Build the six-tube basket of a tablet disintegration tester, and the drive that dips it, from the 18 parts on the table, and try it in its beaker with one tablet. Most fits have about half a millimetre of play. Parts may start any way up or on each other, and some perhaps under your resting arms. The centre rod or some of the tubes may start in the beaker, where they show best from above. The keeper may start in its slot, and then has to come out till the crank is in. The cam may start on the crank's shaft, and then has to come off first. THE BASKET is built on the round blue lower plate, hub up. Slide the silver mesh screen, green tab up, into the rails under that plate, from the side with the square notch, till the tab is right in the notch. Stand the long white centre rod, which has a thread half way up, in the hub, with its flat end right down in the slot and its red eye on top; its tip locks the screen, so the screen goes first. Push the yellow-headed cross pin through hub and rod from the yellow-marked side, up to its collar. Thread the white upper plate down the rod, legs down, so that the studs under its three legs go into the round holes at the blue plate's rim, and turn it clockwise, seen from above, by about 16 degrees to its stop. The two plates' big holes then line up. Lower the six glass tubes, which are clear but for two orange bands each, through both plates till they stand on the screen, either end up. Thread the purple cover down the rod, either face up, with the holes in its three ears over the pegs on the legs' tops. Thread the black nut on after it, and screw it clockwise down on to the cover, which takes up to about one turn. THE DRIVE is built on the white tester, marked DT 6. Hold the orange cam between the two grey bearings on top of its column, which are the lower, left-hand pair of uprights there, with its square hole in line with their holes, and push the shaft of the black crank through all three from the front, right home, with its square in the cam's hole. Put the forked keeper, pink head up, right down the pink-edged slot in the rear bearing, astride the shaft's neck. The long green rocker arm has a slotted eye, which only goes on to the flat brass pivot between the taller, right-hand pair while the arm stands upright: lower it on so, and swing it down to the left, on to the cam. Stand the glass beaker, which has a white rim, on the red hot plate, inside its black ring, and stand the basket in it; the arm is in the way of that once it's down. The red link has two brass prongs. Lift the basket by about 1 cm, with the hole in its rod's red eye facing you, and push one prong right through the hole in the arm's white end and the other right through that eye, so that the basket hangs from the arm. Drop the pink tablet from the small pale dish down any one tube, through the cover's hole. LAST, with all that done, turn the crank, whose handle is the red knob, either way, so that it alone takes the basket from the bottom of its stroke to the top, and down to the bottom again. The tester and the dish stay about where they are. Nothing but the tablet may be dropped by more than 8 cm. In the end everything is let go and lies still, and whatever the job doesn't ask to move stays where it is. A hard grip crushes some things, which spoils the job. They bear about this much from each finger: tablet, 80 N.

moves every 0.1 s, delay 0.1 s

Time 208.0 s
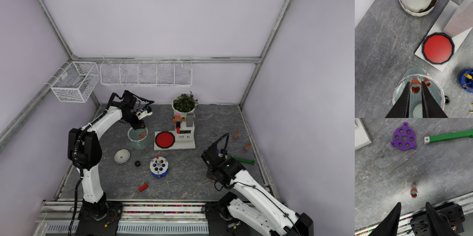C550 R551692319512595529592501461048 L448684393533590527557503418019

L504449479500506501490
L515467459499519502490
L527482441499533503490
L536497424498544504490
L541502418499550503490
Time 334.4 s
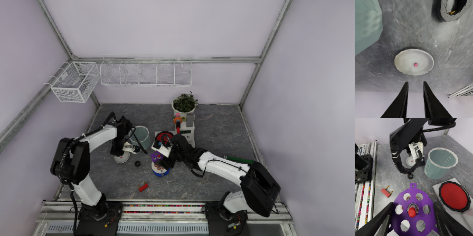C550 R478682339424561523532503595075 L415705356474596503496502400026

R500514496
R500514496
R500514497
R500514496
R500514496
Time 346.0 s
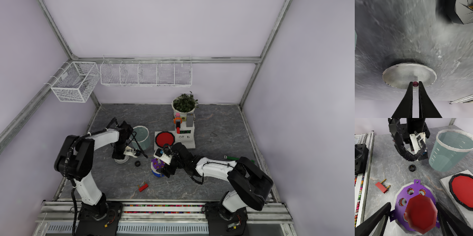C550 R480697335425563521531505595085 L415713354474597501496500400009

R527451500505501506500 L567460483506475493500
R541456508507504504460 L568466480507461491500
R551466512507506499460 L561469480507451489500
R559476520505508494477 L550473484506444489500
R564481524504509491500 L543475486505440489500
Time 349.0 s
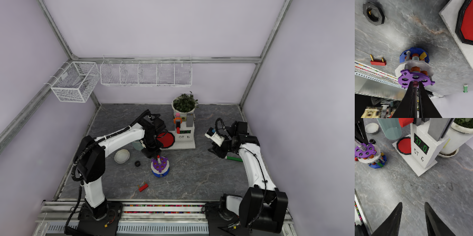C550 R547678351450578537560501580044 L473694341517596479574501567009

L499501499500505500500
L499503499500508501500
L499505498501511501500
L500507498501513502500
L499504499501511502500
L499502500500508501500
L498499501500505501500
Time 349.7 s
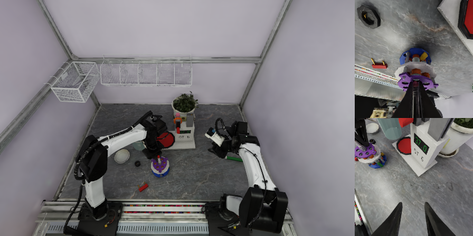C550 R547678351450578537560501580044 L474696341514596477581502559009

L498497501501504500500
L498497501
L498497502
L498497502
L499498502
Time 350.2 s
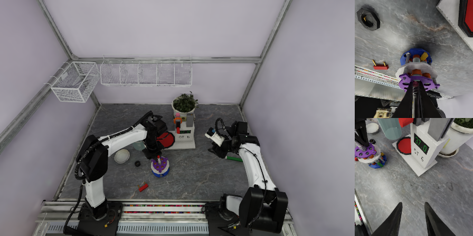C550 R547678351450578537560501580044 L473696341513597478583502556009

hold
hold
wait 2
L500500502
L499500504500499500500
L499500504
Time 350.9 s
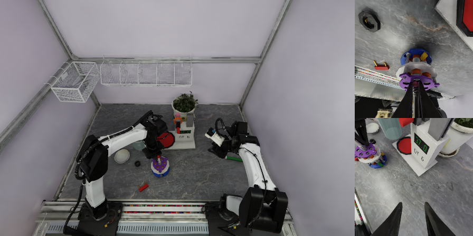C550 R547678351450578537560501580044 L474696341513597478583502556009

L498500505
L497500504
L497500503
L497500502
L498500502
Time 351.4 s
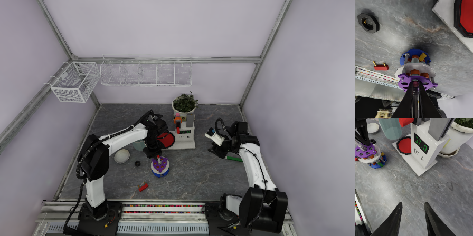C550 R547678351450578537560501580044 L474696342513597478583502556009

L498500502
L498500502
hold
hold
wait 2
L500500500500500500507
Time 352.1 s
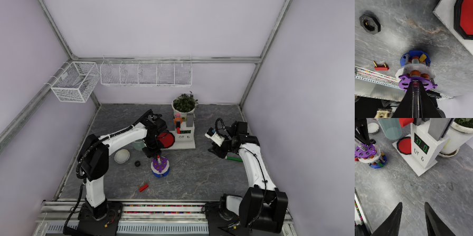C550 R547678351450578537560501580044 L473696342513597478583502556009

L500500500500500500507
L500500500500500500505
hold
hold
hold
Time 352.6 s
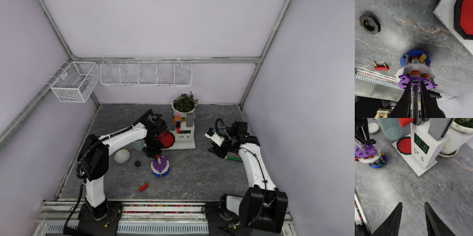C550 R547678351450578537560501580044 L473696342513597478583502556015

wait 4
L495491506
L490483513
L481476514505501504540
L473474508509504509540
L461488497519507517521
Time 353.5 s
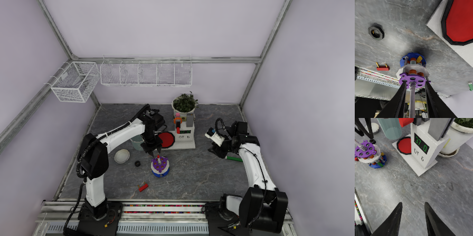C550 R547678351450578537560501580044 L469691347510598481582502556054

L453495493529510521500
L447508492538510523500
L450519500543510523500
L459528510542507519500
L467531518540504515500
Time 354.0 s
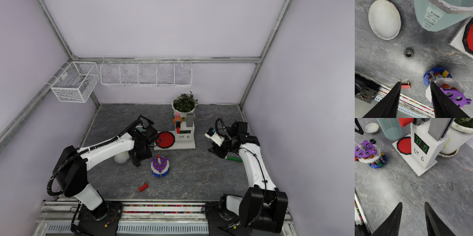C550 R547678351450578537560501580044 L448698339480597514588511546055

L482523522533502508500
L492516522527501503500
L502503521521500499500
L505497516516500497500
L506493512511499497500
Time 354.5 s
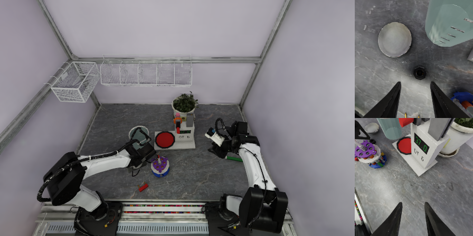C550 R547678351450578537560501580044 L441707342472588537589509545055

L504494507509499497500
L503494505507499497500
L503495503506500497500
L502496502505500498500
L501498501503500499500
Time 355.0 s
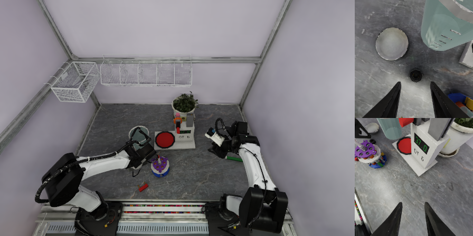C550 R547678351450578537560501580044 L442705343474587543589505546055

hold
hold
hold
hold
L499503500499504500500
L498507502500508500500
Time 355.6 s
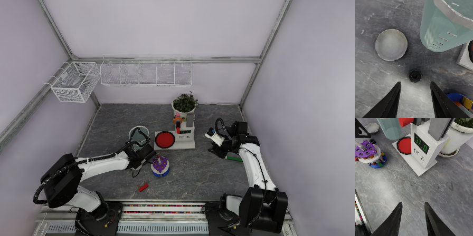C550 R547678351450578537560501580044 L442706344474586544589504546055

L498509502500512501500
L500510504500515500500
L502509506500516500500
L504509507500517499500
L506510506499516498500
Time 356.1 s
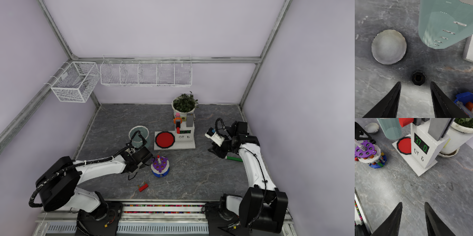C550 R547678351450578537560501580044 L440710343478585548594506533055

L507511506499516498500
L507512507499513498500
L507513507500510498500
L507513507500506497500
L507515506499504498500
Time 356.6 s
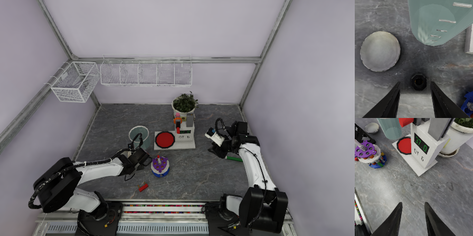C550 R547678351450578537560501580044 L440714345485585551598505521055

L506512504498503498500
L505509503498503498500
L504506502498503498500
L503505501498502499500
L502505501498502499500
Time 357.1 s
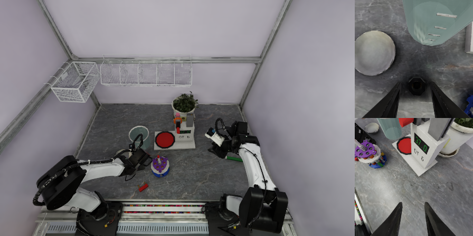C550 R547678351450578537560501580044 L441715346486585551598504520055

L502505501497502499500
L502505500
L502504500
L502501500
hold
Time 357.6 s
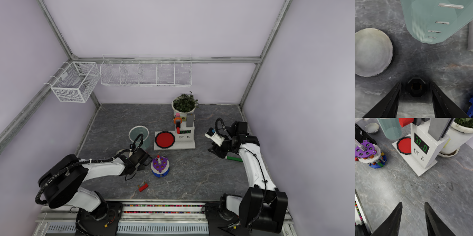C550 R547678351450578537560501580044 L441717345487586549598504518055

hold
hold
L500499501
hold
L501498501
L501499501
L500498501
L501498501
L500499501
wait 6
L501499501501500500460
L500499501501500500460
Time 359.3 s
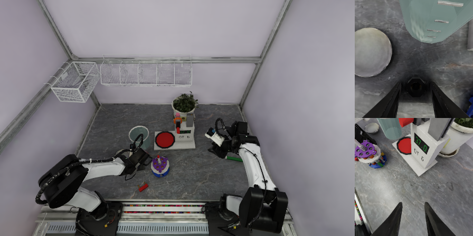C550 R547678351450578537560501580044 L441717345487586549598504518036

L500499501501500500464
L500499501501500500470
L500499501501500500470
L500499500501500500470
hold
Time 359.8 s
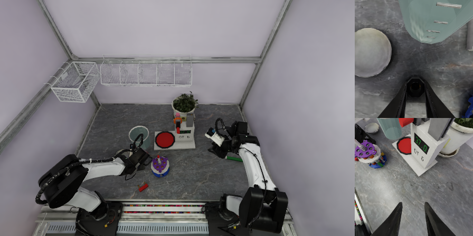C550 R547678351450578537560501580044 L441717346488586549598504518031

hold
hold
hold
L502487498
L505474497
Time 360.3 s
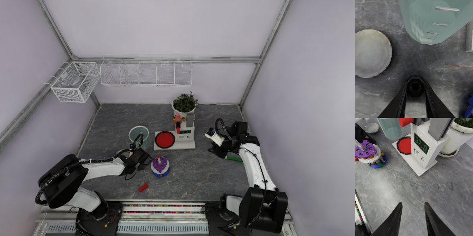C550 R547678351450578537560501580044 L441716346488586550598504518031

L516455495499498500490
L526443492498496501490
L529438486496494502490
L524439480494492505490
L520442477492491507490
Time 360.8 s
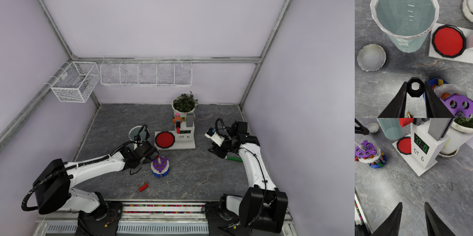C550 R547678351450578537560501580044 L457690347494583555598495518031

L518446476491490509490
L519451476491489510490
L520453476491489510490
L518474477492489510490
L515494479492490511490
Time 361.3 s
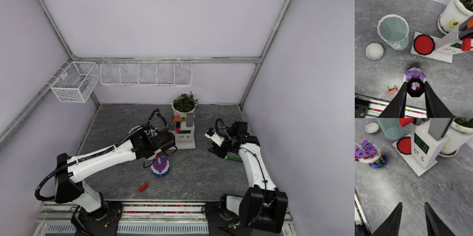C550 R547678351450578537560501580044 L476664343493585552596492526031

L501518483493492512490
L494529489494494510490
L489523493496496508490
L491516495497497506490
L495509497498498504490
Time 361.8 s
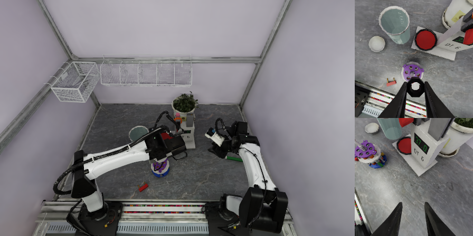C550 R547678351450578537560501580044 L478669339484587548595500531031

L495508497498499504490
L495508497498499504490
L495508497498499504490
L495507498498499504490
L496506498498499504490
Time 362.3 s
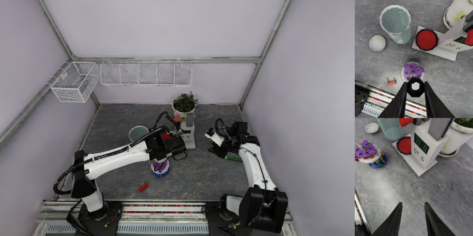C550 R547678351450578537560501580044 L477669338483587547595501532031

L497505498499500504490
L497504498
L498501499
hold
hold
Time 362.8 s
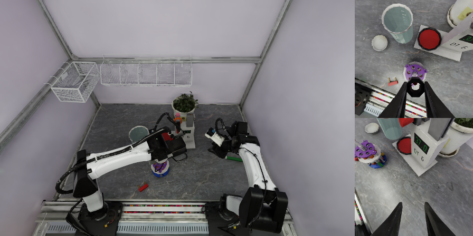C550 R547678351450578537560501580044 L476671338480587546594504533031

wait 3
L500500500
L500502499
L499503498
L499504497
L500503499
L501501500501500497490
